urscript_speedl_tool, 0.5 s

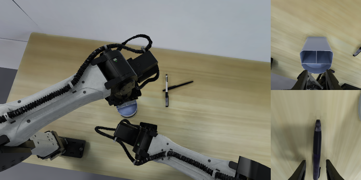R 49 685 -12, 9 99 12, 18 -13 97, 36. L -39 546 119, -1 100 0, 95 1 31, 32. Camera 701, 0 97 25, 100 0 0

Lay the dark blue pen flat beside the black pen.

speedl(in_tool([-0.011, -0.003, -0.010, 0.01, -0.04, -0.01]), a=5) # right
rq_move(255) # right
speedl(in_tool([0.000, 0.000, 0.000, 0.00, 0.00, 0.00]), a=5) # left
rq_move(170) # left
